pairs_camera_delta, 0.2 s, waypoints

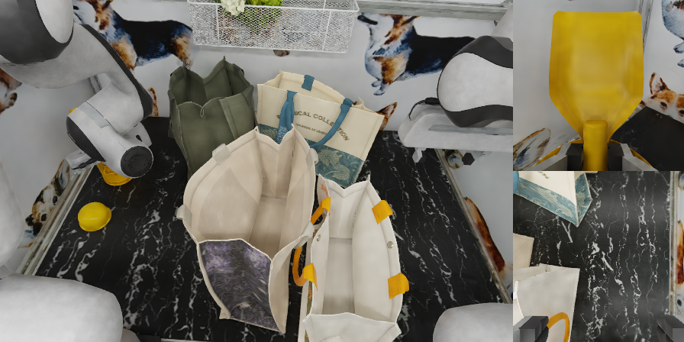R 349 -25 558, -2 65 76, 100 6 -2, 78. L -426 -82 833, -64 -22 74, 72 -52 46, 16. Camera 717, 3 -64 -77

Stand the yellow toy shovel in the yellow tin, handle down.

L: position x=+4 y=+4 z=+0 rotation rx=+0.2 ry=+0.6 rz=-0.2 grip=+31
